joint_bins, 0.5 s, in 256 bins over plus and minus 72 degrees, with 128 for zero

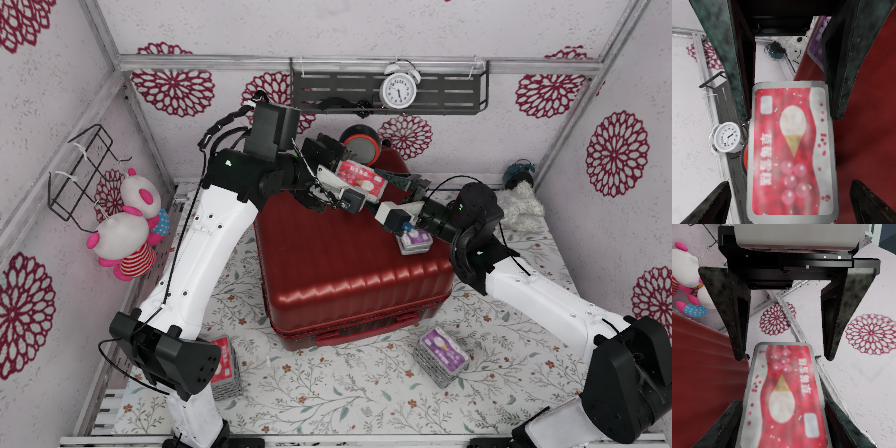R joints 27 90 67 29 -31 -55, 382 -5 374, 51 85 10, 40 -34 85, 59. L joints -23 103 122 -55 24 100, 399 54 393, 52 -68 -52, -40 35 -85, 84. Camera -121 77 879, 64 -2 -77, -1 -100 1

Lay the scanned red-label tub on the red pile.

128 129 128 128 127 128 134 128 128 128 128 128 128 238
